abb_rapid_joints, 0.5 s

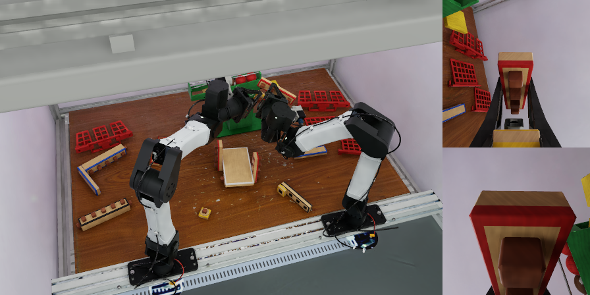R joints 49 90 46 58 67 98, 366 -134 286, 93 -34 10, 21 29 -93, 31. L joints -41 90 67 13 22 -69, 331 -69 299, 43 -89 -16, -19 -27 95, 30. Camera -598 311 1164, 65 -19 -74, -27 -96 1
T_ROB_R: MoveAbsJ [49.3,90.3,45.9,58.3,67.1,98.1], vmax, fine, tool0;
T_ROB_R: g_MoveTo 31.1;
T_ROB_L: MoveAbsJ [-41.2,90.3,67.0,13.4,22.2,-69.4], vmax, fine, tool0;
T_ROB_L: g_MoveTo 30.2;

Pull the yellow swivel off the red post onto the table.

T_ROB_R: MoveAbsJ [49.0,90.2,45.5,58.6,66.8,97.9], vmax, fine, tool0;
T_ROB_R: g_MoveTo 0.0;
T_ROB_L: MoveAbsJ [-37.4,88.2,66.4,11.0,24.9,-68.6], vmax, fine, tool0;
T_ROB_L: g_MoveTo 0.0;
